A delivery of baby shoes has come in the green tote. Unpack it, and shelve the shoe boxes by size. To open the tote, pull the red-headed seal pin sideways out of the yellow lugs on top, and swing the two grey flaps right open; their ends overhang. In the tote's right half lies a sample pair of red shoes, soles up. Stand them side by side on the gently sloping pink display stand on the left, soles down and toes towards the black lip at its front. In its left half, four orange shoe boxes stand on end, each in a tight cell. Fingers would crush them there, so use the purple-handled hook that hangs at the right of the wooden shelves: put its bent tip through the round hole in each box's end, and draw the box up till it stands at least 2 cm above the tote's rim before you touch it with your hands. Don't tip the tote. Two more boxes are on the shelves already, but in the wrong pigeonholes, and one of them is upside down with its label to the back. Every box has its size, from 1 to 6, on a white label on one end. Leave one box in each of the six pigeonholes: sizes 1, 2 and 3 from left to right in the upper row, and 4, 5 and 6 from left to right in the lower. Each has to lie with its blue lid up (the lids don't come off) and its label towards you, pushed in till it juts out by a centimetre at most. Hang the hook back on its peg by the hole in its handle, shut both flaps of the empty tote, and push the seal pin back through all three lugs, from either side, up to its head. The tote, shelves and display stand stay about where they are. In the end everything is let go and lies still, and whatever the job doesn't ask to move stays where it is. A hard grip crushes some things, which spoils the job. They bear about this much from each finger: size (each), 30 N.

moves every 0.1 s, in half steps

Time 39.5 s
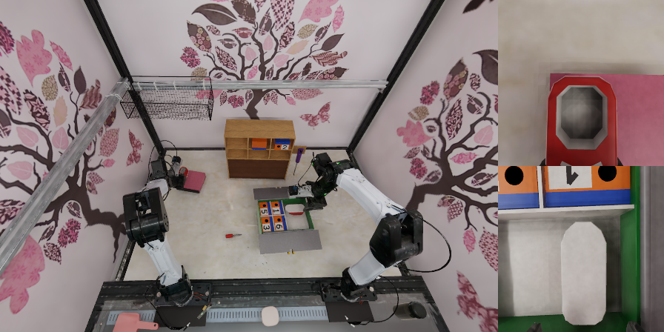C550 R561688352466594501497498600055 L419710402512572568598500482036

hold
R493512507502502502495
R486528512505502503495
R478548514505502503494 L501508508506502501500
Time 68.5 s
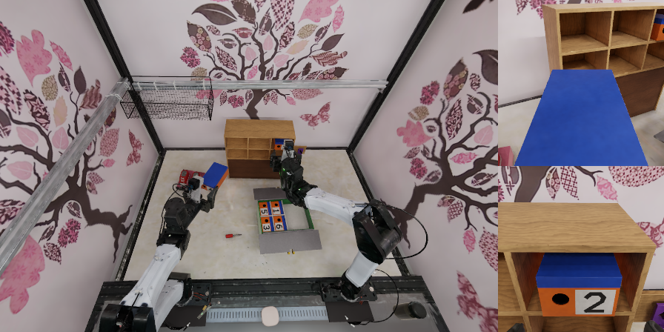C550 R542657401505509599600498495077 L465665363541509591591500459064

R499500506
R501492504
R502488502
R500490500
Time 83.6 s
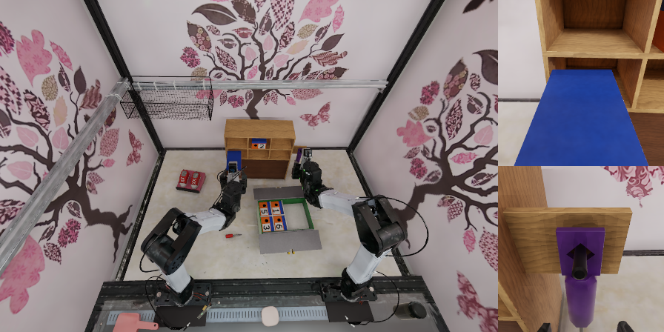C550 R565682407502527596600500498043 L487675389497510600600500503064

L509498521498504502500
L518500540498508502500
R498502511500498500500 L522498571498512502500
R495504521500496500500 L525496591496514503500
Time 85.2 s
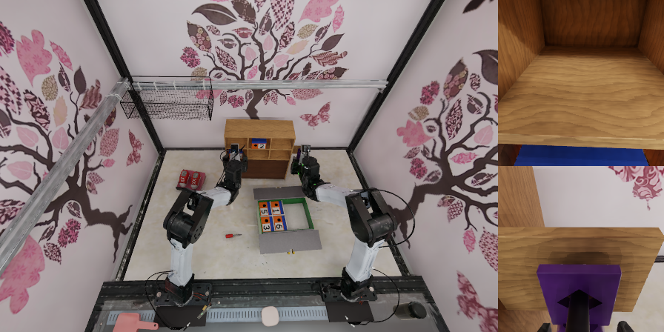C550 R565684415501528596600501499043 L489676416500509600600499500064

L511498502
L506500501
L504502499
hold
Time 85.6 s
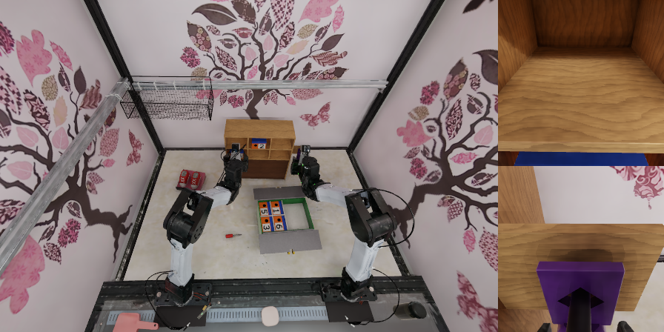C550 R565684415500528596600501499043 L490676416502510600600500498064

hold
hold
hold
R500500500500502500495 L500498500502500500514
R500500500500502500495 L500498500502500500508
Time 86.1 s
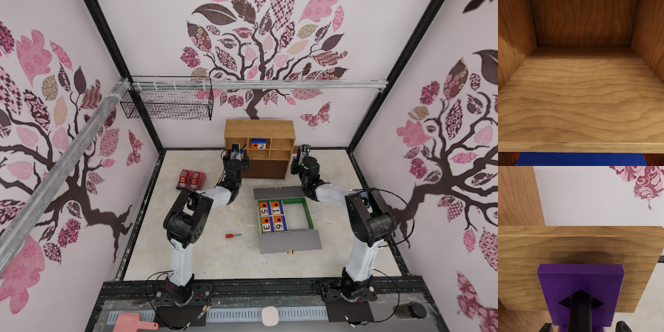C550 R565684415500528596600501499040 L490675416502510600600500498071

R500500500500500500492
R500502500500500500492
R500500500500500500492 L500506498
R500502500500500500492 L500506498
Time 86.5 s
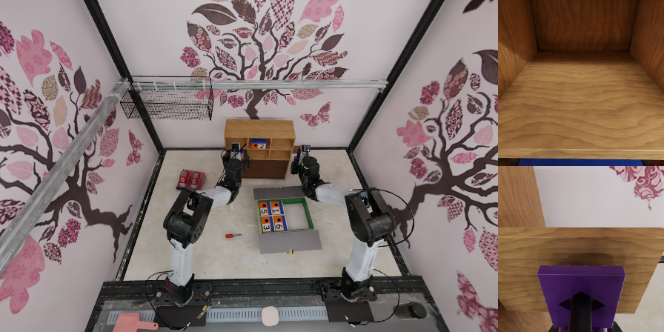C550 R565684415500527596600501499031 L490675416502509600600500498072

R500500500500500500492 L500506498
R500500500500500500492 L500508498
R500502498500500498492 L500508498
R500500498500500498492 L500508498
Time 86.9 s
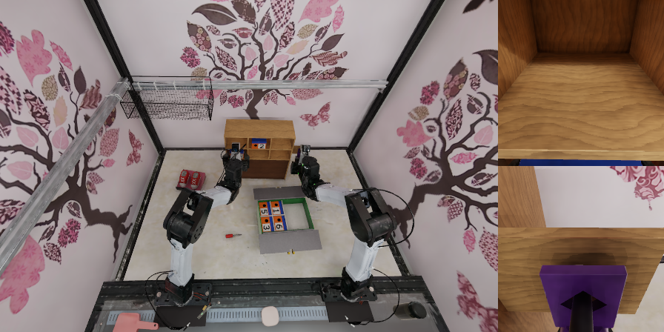C550 R565684415500527596600501500020 L490674416502508600600499498072

R500502500500500500492 L500508498
R500502500500500500495 L500508498
R500502498500500498495 L500508498
R499496494498500500506 L499504484498498500500
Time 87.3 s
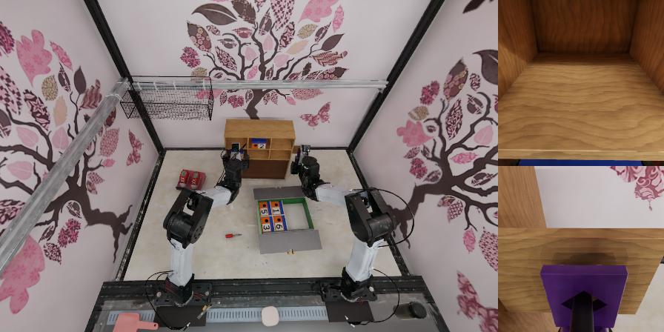C550 R565684415500527596600501500020 L490675416502508600600500498072

R496494490 L499500470500498498500
R498488476 L500496449
R500486462498502500500 L498476438
R504486447 L507462408504506499500
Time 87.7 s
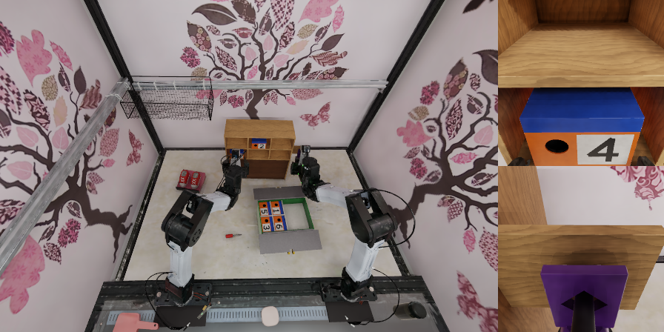C550 R564683414500527596600501500020 L490680409503513599600502497072

R504486439496504499500 L517462388502516502500
R505474430494504499500 L531466376499538506505
R504462424491504497500 L547472375495560509505
R494432410491500497500 L555482376492576511508
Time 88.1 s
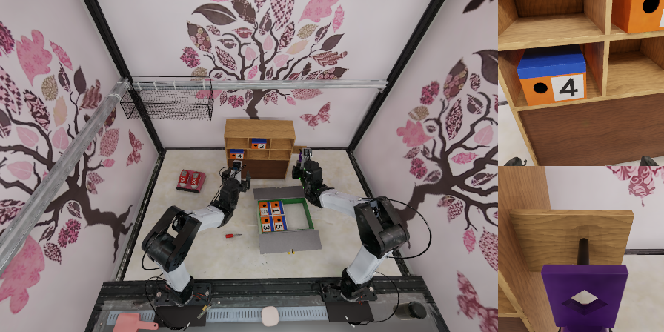C550 R564679405501529596600499499020 L494678389520516597598505479077

R482408400494496499500 L559496373488586514505
R470400391494492499500 L562506369488592514508
R466410388492490499500 L559512365488594512506
R463430384489488498500 L561514361487596510508
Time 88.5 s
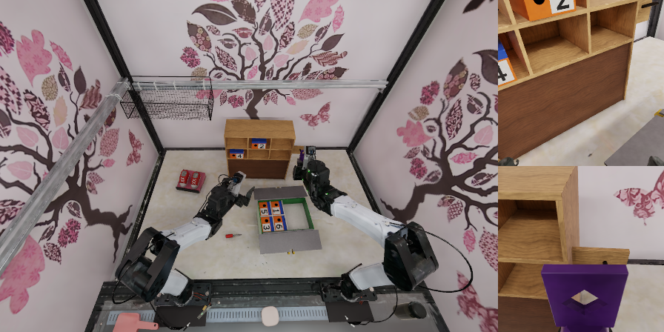C550 R559662392496526596600500504020 L500677374552521583583508445086

R461438385489488498500 L560512355489598508505
R458440379494488499500 L557510351490598502505
R458438375498488500500 L555510347492598499500
R457456371500488500500 L551506350493596495500
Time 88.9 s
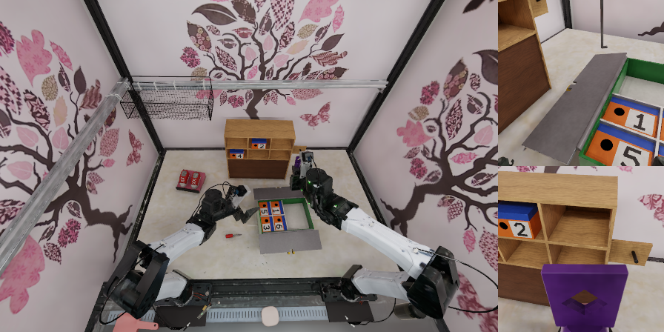C550 R548651372484527595599500517020 L509679352585525546546506412093

R457472371500488502500 L549498352496592490500
R458498375502488502500 L549498379494574489500
R460524379501488504500 L554502404492558489500
R470552400500492500500 L551510439493538493500
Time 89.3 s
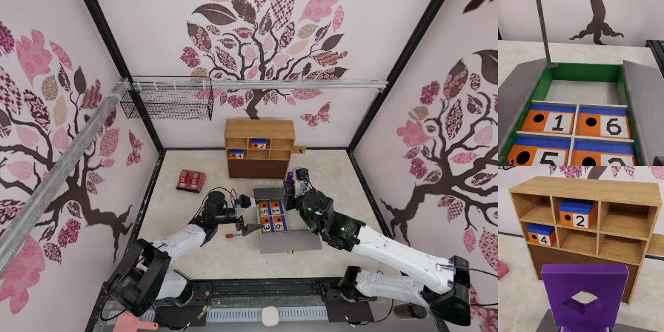C550 R536648351471524593595502530020 L517681337596523515515502401093

R477560419500494500500 L543512467495520497500
R494560452500498502500 L526498486498510498500
R502552473 L515486494
R510542488501502506500 L506482501
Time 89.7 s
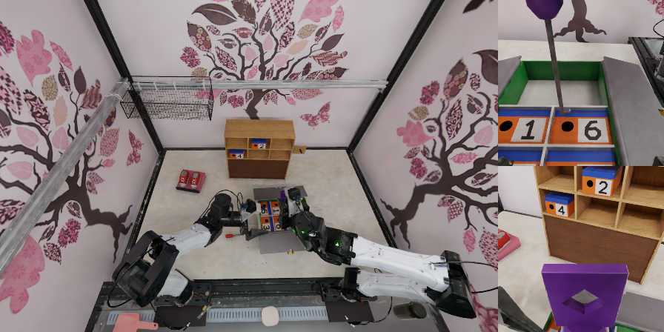C550 R532660343468527591594498534020 L521684334597523508508500400093

R511536494501502506500 L506482501
R507520495501502506500 L505482503
R507508495501502506500 L505482503
R505496495503502506500 L504484501
